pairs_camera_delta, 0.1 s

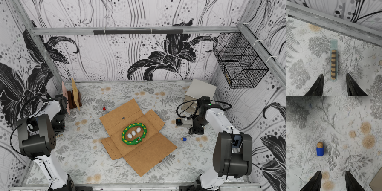R 265 194 910, -20 52 83, 6 -84 54, 40. L -506 206 922, -46 68 57, -35 -73 59, 39. Camera 910, 0 -63 -78

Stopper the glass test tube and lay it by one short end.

R: position x=-8 y=+25 z=-8 rotation rx=-5.9 ry=-2.6 rz=+0.7 grip=-1 | L: position x=+0 y=+0 z=+0 rotation rx=+0.0 ry=+0.0 rz=+0.0 grip=+1
